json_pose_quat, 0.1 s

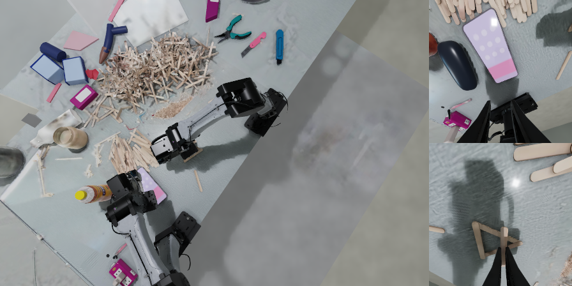R 173 1 29, -1 0 -100, 93 -36 -1, 8. L 155 248 110, -2 0 -100, -60 -80 1, 34. Camera 4 45 1093, 8 -12 -99, -81 -58 0
{"right": {"position": [0.173, 0.001, 0.029], "rotation": [0.001, -0.825, -0.565, 0.004], "gripper": 0.008}, "left": {"position": [0.155, 0.248, 0.110], "rotation": [0.001, 0.949, -0.315, -0.010], "gripper": 0.034}}

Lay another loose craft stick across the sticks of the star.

{"right": {"position": [0.177, -0.001, 0.024], "rotation": [0.002, -0.824, -0.567, 0.006], "gripper": 0.004}}
